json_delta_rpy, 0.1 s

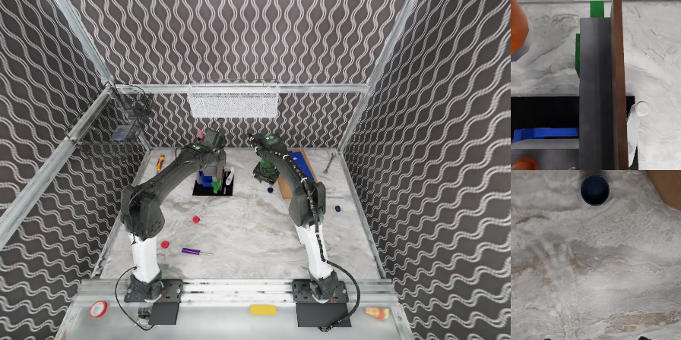R 392 -113 153, 0 0 -100, -47 -89 0, 46. L 491 108 194, 62 -1 -79, -1 -100 0, 22. Camera -105 -61 883, 62 0 -79, 0 -100 1

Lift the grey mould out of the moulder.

{"left": {"position": {"x": -14.8, "y": -5.3, "z": -0.8}, "rotation": {"roll": 0.1, "pitch": 0.4, "yaw": -1.4}, "grip": 0.12}}
